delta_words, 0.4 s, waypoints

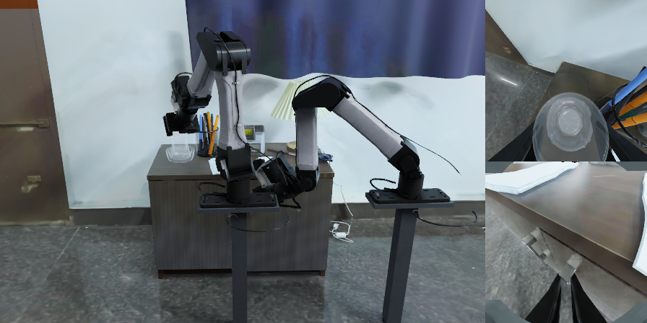R 34 597 1252, -53 49 69, 79 0 61, 14. L -224 417 1411, -31 62 72, 92 2 39, 66. Camera 691, 0 35 94, 100 1 0

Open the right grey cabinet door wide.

R left 9 near 13 tipaway 1 ccw 5 close 8 L left 2 down 1 away 3 tipaway 1 tipleft 1 open 23
